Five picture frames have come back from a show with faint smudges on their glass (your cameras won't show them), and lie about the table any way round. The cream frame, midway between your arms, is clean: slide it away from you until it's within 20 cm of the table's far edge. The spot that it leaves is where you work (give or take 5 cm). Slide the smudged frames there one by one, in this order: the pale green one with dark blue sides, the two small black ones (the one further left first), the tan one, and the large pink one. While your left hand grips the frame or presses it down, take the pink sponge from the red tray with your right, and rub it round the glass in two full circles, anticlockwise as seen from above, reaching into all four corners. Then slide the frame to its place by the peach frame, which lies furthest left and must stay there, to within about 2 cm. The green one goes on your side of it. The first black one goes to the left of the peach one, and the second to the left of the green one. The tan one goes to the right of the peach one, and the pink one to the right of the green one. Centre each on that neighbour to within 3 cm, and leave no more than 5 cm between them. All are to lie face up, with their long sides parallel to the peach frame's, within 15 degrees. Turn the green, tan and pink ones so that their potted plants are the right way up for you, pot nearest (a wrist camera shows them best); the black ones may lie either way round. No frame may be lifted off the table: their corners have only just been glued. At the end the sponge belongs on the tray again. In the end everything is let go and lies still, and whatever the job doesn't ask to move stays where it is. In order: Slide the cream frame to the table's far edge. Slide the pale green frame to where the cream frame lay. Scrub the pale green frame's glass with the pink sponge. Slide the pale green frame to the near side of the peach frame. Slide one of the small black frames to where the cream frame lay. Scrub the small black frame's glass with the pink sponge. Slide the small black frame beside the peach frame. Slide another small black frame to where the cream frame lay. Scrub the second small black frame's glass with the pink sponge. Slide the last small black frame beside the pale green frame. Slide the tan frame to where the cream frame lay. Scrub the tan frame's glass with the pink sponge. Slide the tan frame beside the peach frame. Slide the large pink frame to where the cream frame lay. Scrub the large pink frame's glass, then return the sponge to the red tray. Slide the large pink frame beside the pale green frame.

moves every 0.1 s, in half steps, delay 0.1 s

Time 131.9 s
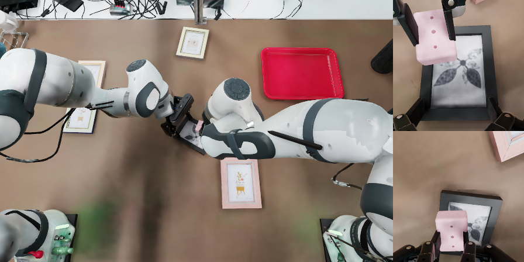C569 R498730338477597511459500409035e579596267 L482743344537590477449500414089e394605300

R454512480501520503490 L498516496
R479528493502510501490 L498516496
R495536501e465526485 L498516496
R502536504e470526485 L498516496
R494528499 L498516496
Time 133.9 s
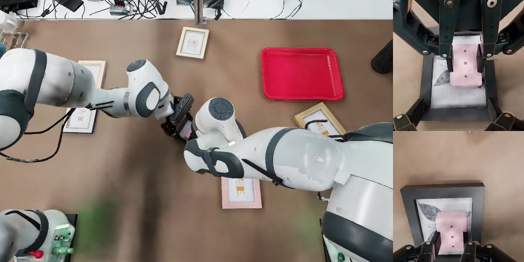C569 R490740335476596515448500414035e567604260 L482743344537590477449500414089e394605300

R527506469 L498516496
R531506499 L498516496
R532506525 L498516496
R532506537 L498516496
R527506537e500504512 L496516495
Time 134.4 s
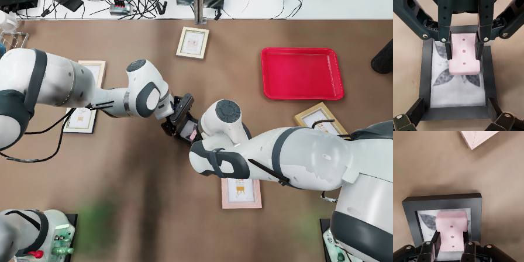C569 R495740334476596515448500414035e569602261 L482743344538590478449500414089e394605300

R500506523e489512503 L496516495
R476506521 L496516495
R459506527 L496516495
R455506530 L496516495
R463506525 L496516495
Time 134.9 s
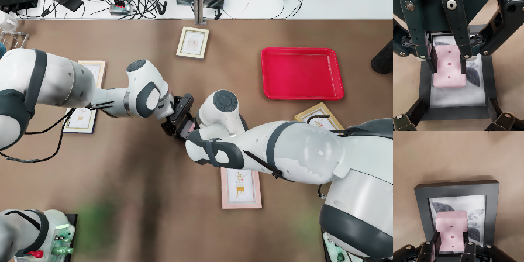C569 R492740341476596514448500414035e567605262 L482743344538590478449500414089e394605300

R469506522 L496516495
R472506496 L496516495
R474506473 L496516495
R475508460 L494516494
R478510458 L494516494
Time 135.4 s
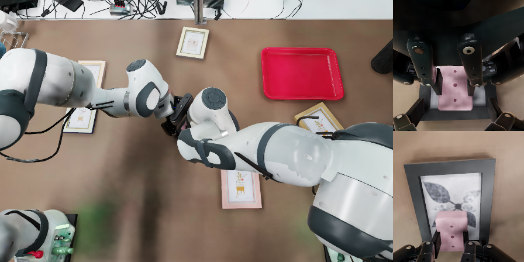C569 R485740341476596515448500414035e564609262 L482743344538590478449500414089e394605300

R505510468e493500473 L494516494
R526510471e501490475 L495516493
R545508466 L494516494
R553508464 L494516494
R549506466 L494516494
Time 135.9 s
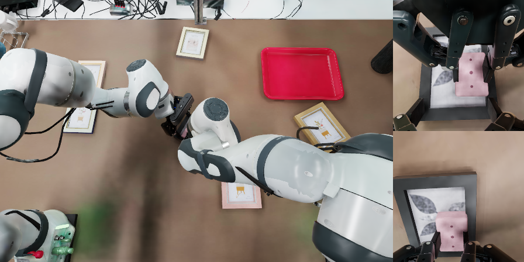C569 R488740335476596515448501414035e564607257 L482743344538590478449500414089e394605300

R535506472 L494516494
R529506498 L494516494
R529506521 L494516494
R530506536 L495516493
R529506538 L495516493
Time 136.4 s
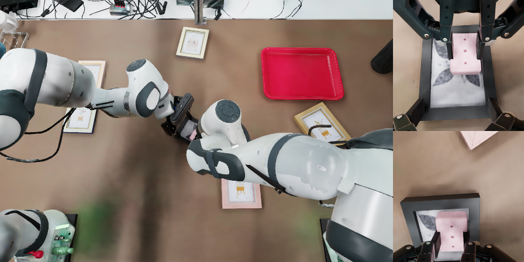C569 R495740334476596514448500414035e567603257 L482743344538590478449500414089e394605300

R499506525 L495516493
R476506521 L495516493
R459506527 L495516493
R455506530 L495516493
R463506525 L495516493
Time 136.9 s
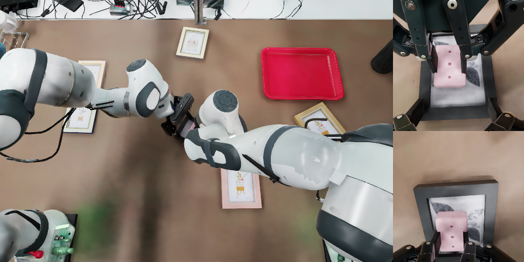C569 R492740341476596514448500414035e565606260 L482743344538590478449500414089e394605300

R470506520 L495516493
R472506496 L495516493
R474506473 L495516493
R475508460 L495516493
R478508458 L495516493
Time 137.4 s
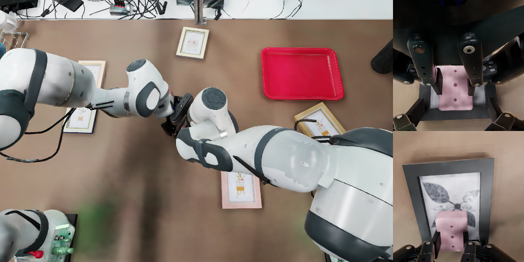C569 R485740341476596515448500414035e562609260 L482743344538590478449500414089e394605300

R503510467 L495516493
R524510470e504488481 L495516493
R543508465e514478480 L495516493
R552508461 L495516493
R548506465 L495516493
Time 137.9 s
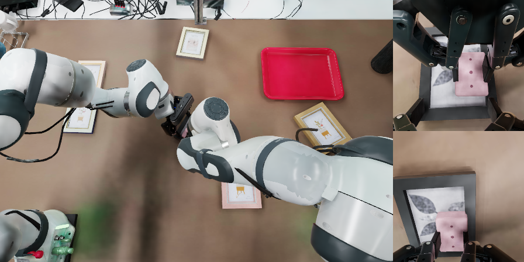C569 R488740335476596515448501414035e563607256 L482743344538590478449500414089e394605300

R538506471 L495516493
R527506502 L495516493
R523506529 L495516493
R515506530 L495516493
R511506518 L495516493
